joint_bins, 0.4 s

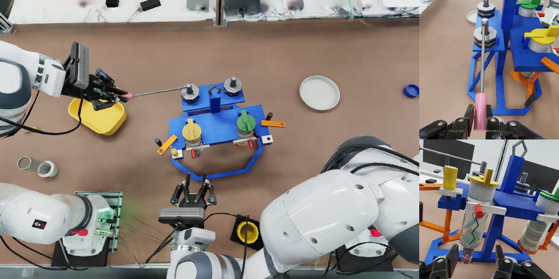R joints 74 41 38 -97 -84 72 125, 108 86 232, 96 -7 -28, 0 -97 24, 50. L joints -16 -41 4 -159 -47 127 92, 342 316 330, 12 -67 -73, -99 -17 0, 16. Camera -14 30 934, 33 2 -94, 0 -100 -2

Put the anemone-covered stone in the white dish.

139 148 111 131 109 123 163 150 130 128 126 128 127 127 129 1
